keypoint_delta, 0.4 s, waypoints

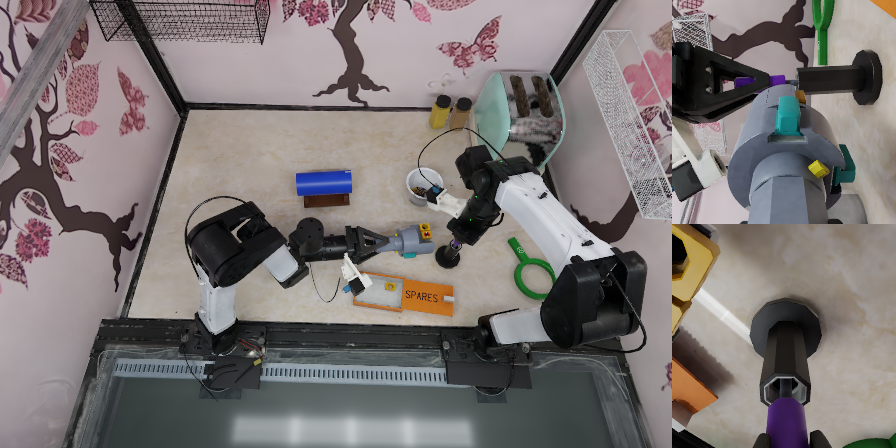R 279 746 349, 0 100 -1, 72 1 70, 18. L 93 762 340, 99 8 11, -8 100 2, 34. Camera 875, -2 89 46, 100 2 0

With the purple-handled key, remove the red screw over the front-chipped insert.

R500493498513501513488500489 L500500500503466499497534500
